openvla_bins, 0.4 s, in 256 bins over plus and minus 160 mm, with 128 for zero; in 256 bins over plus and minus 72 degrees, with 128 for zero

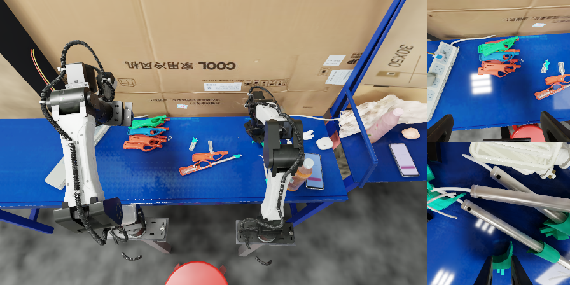R 183 -16 1077, 9 43 90, 58 71 -40, 19. L -302 -81 769, 1 1 100, 100 3 -1, 94. Camera 951, 2 -48 -88

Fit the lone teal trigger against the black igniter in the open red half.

125 119 107 128 128 128 39 128 128 128 128 128 128 255
